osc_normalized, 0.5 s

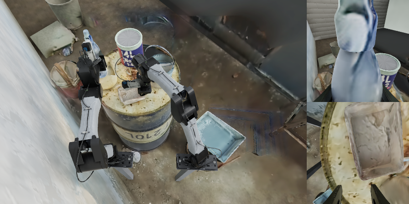R 351 83 994, 3 23 -97, 98 18 7, 43. L 411 296 1223, 98 17 -10, 17 -98 0, 61. Camera -181 -3 1861, 47 2 -88, 3 -100 0

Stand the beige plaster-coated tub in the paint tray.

[-0.040, 0.066, -0.046, -0.005, -0.011, 0.178, 0.07, 0.000, 0.000, 0.000, 0.000, 0.000, 0.000, 0.53]
